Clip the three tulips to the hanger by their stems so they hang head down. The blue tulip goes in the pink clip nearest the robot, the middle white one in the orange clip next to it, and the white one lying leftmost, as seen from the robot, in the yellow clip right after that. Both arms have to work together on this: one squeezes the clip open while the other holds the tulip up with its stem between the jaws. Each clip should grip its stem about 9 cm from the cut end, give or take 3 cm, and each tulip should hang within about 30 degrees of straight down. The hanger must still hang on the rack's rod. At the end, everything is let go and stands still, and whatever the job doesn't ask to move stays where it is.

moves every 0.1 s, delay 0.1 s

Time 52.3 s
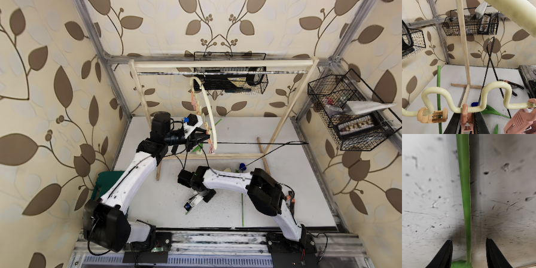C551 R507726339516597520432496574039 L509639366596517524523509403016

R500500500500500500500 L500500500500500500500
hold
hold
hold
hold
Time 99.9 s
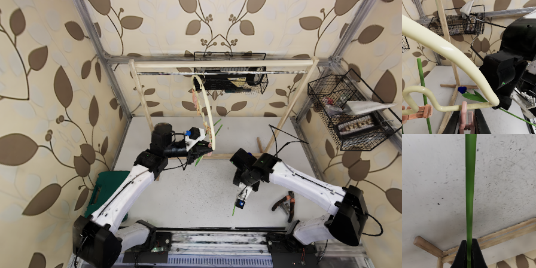C551 R545694338491597520409484539004 L511641352597517519517510402017

R499463495497506509500
R500464494496507510500
R497457496496508512500
R497465496497506510500
R497465495496506512500 L500500500500500499500
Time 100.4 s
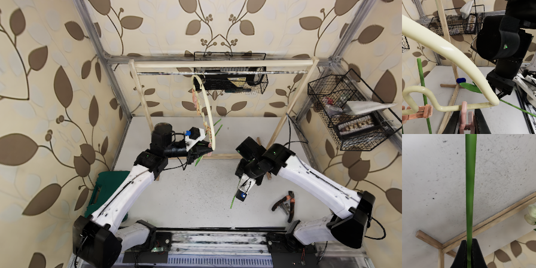C551 R543679338481596521415473545004 L511641352597517519517510402017

R496463495495507513500 L500500500500500498500
R495458496495508515500 L501500500501500497500
R492455498494509519500 L501500500501500494500
R490457498492510521500 L502499500502500492500
R492471497492508516500 L502499500502500493500
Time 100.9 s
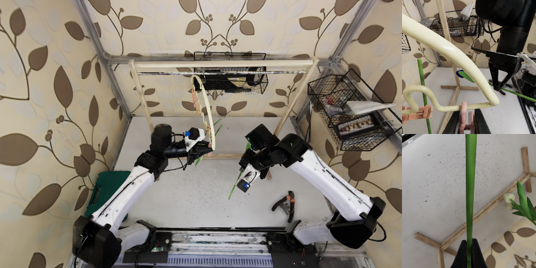C551 R541663339466592521425460553004 L512641353597514519518510402017

R490474497491507518500 L502499500502501491500
R488475499489508520500 L503498500502501490500
R487474502488509524500 L503498499502501488500
R485473504489509526500 L504497499502501487500
R483479505489508527500 L504496499502501486500
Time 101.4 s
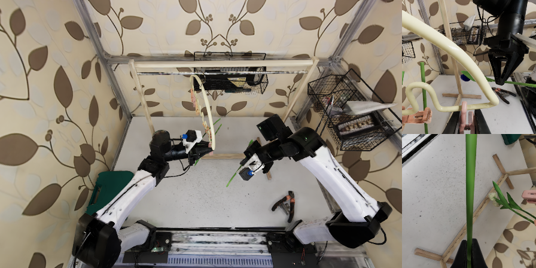C551 R539653340449584517442452566004 L512641353598502521520512403017

R483481505489508529500 L505496500502501486500
R483486505489508529500 L505497501503501486500
R483487506489507530500 L505497501503501486500
R482490509490507530500 L504497501503501486500
R483492511490506530500 L503496500503500486500
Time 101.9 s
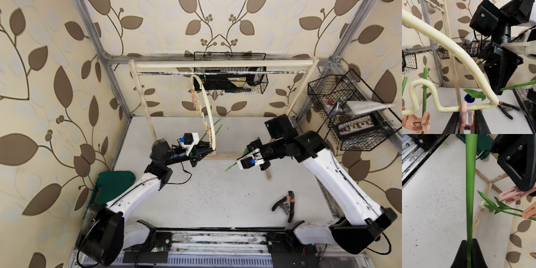C551 R535651342429569513467451580004 L513641353597486519521512403017

R483494512490506530500 L502496499502500486500
R483494513490506531500 L501496499502500487500
R484494513491505531500 L501497500502500489500
R485494513492505531500 L501497500502500491500
R485497514491505531500 L500498500501499494500
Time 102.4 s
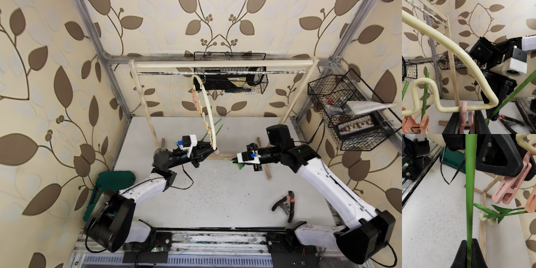C551 R532658346413548512491461592004 L514640353594472518522511403017

R486501514491504530500 L499498500501499496500
R486500514491504530500 L499499501501499497500
R486497514491504530500 L499500501501498497500
R486494517492505530500 L499500501501498498500
R487491518492507530500
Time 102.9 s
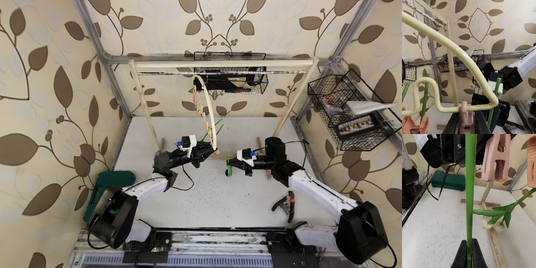C551 R527668351404524514509481598004 L515640353594469517521511403017

R487484516494507531500
R487479513495508531500 L499500502
R486474509496508529500 L499500502
R488471507497508526500 L499500502
R491466503501507521500
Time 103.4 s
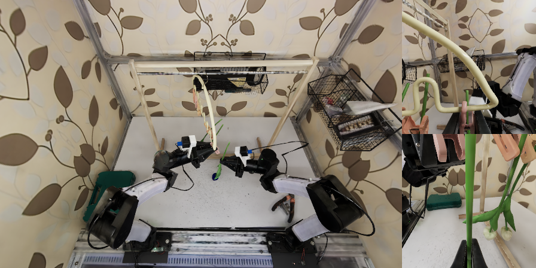C551 R521673357402500520520504598004 L515640353593469517521511403017

R495469501503506515500
R496475500504505510500
R496480501503504507500
R497484501503503506500
R500482501505503505500
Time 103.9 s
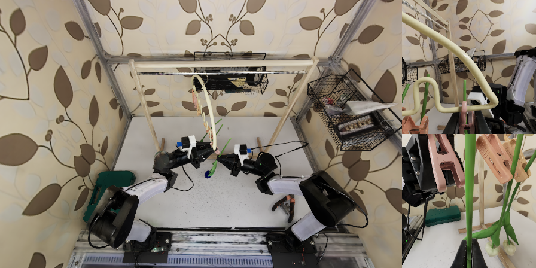C551 R518668357403490524523508597004 L514640353593468518522511403017

R501479502507502505500
R502480501507502505500
R502481501507502505500
R502484500506502505500
R502484500506502505500
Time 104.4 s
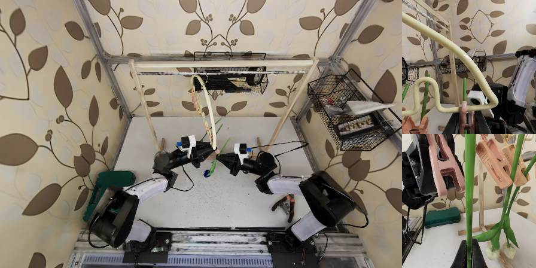C551 R518666357404489524523507597004 L514640353593468519523511403017

R502484500506502504500
R502485500506502504500
R502485500506502504500
R502485500506502504500
R502485500505502504500
R502485500505502504500
R502486500505502504500
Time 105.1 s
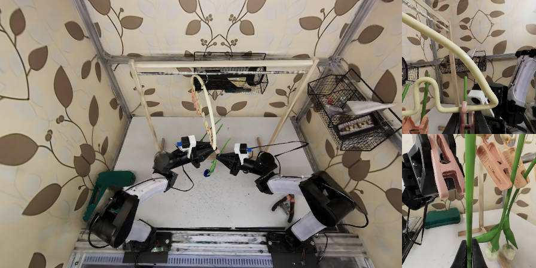C551 R518666357404488524523506597004 L514640353593468519523511403017

R502486500505502504500
R502487500505502504500
R502488500504502503500
R502488500504502503500
R502489500504502503500
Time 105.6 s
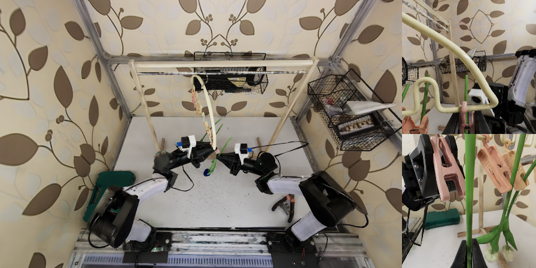C551 R518665357404487524523505597004 L514640353593468519523511403017

R502489500504502503500
R502489500504502503500
R501489500504502503500
R502489500504502503500
R501490500504501503500
R501490499503501503500
R501491499503501502500
R501492500502501502500
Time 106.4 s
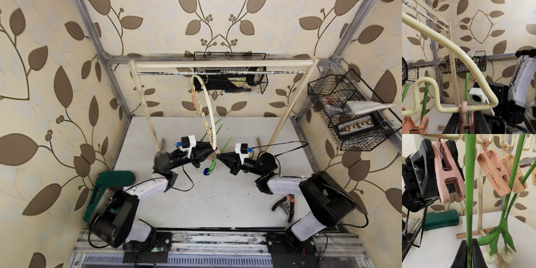C551 R518664357404486524524504597004 L514640353593468519523511403017

R501492500502501502500
R501492500502501502500
R497493500503501502500
R493494500503501502500
R490494499503501502500
R489495499
R492499501
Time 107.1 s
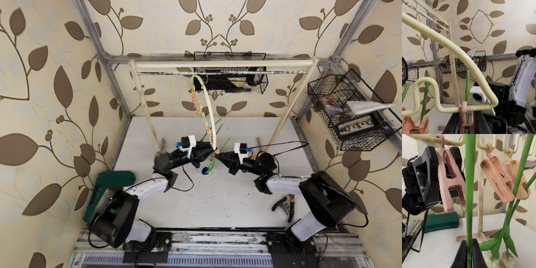C551 R516662357404484524524503597004 L514640353593468519523511403017

R493500501
R492501502
R492502501
R492502501
R492504501
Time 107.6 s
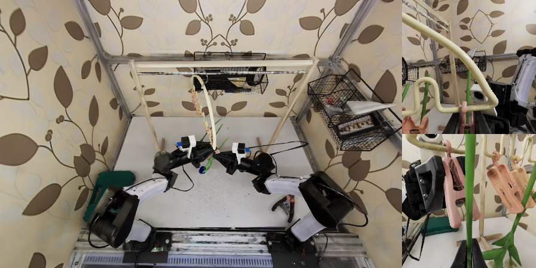C551 R513660356405482524524502597004 L514640353593468519523511403017

R494506502
R496506503
R498507503
R498507503
R498507503
R498507503
R498507503
R498506502
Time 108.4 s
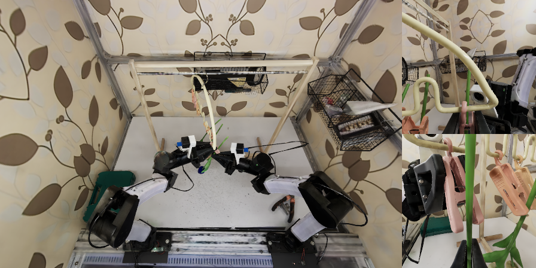C551 R512660356405482525525502597004 L514640353593468519523511403017

R498504501
hold
hold
hold
R499499499 L501500498500501500514
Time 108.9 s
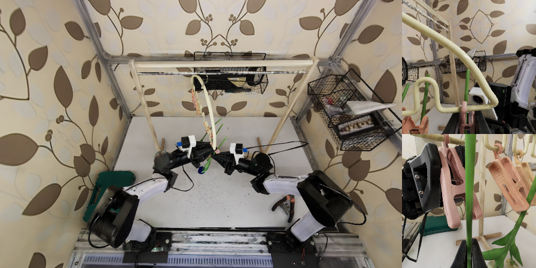C551 R512662357405483525525502597004 L514640353593468519523511403017

R499498498500499501500 L501501497500502501500
R499497498 L501501496501503501500
R499498497 L501501495501503501493
R499497497 L502502493501504501500
R500497497 L502502493501504502504
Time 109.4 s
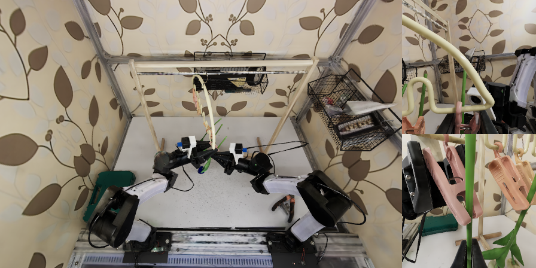C551 R512662357405483526526503597004 L515640353593468517522511403027

R500497497 L501502493501504502517
R500497497 L501501494501504502515
R500497497 L501501494501504501506
R500497497 L501501495501503501500
R500497498 L501500495501503501500
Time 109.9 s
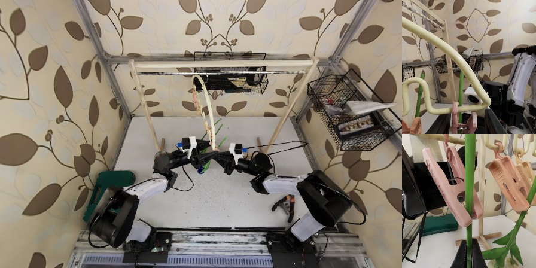C551 R512662357405483526526502597004 L515640352594469515520512403042

R500497498 L501500496
R500497497 L501500496
R500497498 L501500496
R500497498 L501500496
R500497498 L501500496
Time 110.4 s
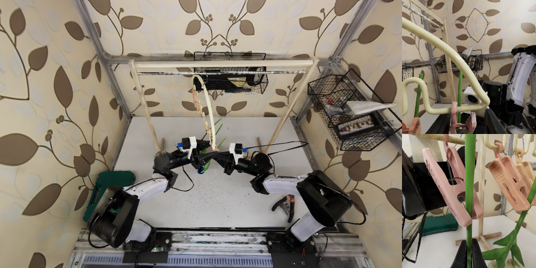C551 R512662357405483526526502597004 L515640351594469515519512403042

R500497498 L501500497
R500497498 L501499497
R500497498 L500499498
R500497498
R500498498
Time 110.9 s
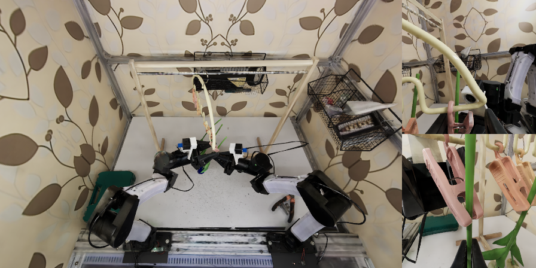C551 R512662357405483525525502597004 L515640351594470513518513402042

R500498499
hold
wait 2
R501499500501500500514 L498499500
R501499500501501500508 L497500500
R501499500500501500518 L494502499
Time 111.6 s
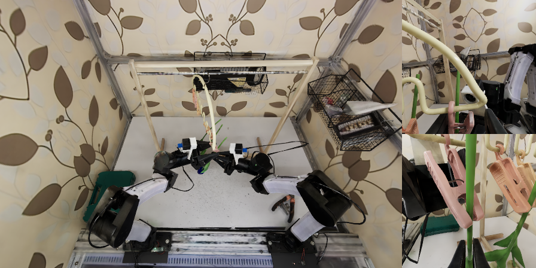C551 R511661356405482524524502597011 L515640350594470513517513402042

R501502500500501500511 L490503499
R504502500499501499507 L485506499
R508503499 L482508497
R516505497 L472505495495500507500
R523506493 L463501493492500514500
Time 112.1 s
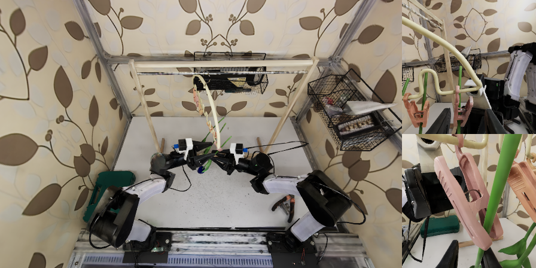C551 R512660356405482523524501597025 L511642351595470513518513403042

R532507491 L459498489490499517500
R532505490 L466503486488499518500
R527505490 L477510490486500516500
R523505489 L482515494486499514500
R520506489 L485515495487498511500
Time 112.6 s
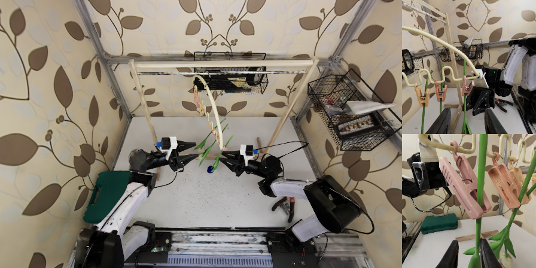C551 R522661354405481525526502597025 L496637347597486519521513403042

R519506490 L487513495489498509500
R517505492 L489509494492498507500
R514506493 L491506495494498505500
R512506494 L491505495495498504500
R512506494 L492502494497498504500
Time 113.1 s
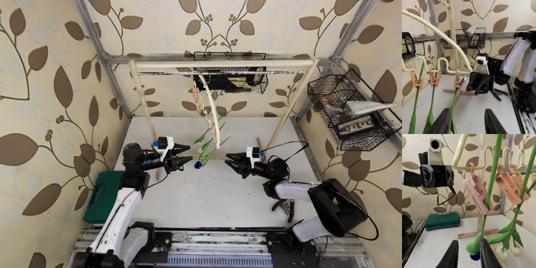C551 R527661352405481524524501597025 L491640345597497524524505403042

R512506495 L491500493498498504500
R512506495 L492498493499498504500
R510506496 L494499494499499503500
R507506496 L497500496
R506505497 L498501497
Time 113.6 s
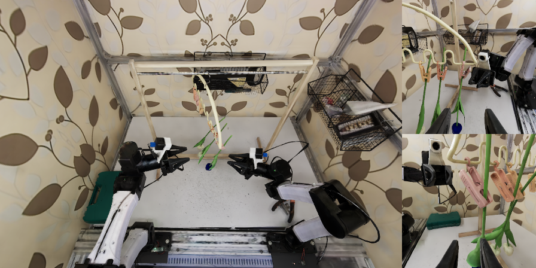C551 R529661351405481523523501597025 L488640344596502527527504404042

R505505497 L499499497
R505506498 L499498497
R505506498 L499497497
R505506498 L499497497
R505506498 L499497497
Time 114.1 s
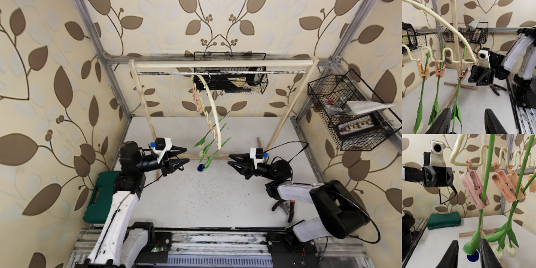C551 R529661351404481523523501597025 L488641344596503526526502404042

R505506498 L499496497
R505507498 L499496497
R504506499 L499496497
R502505501 L499496497
R501504501 L499496497
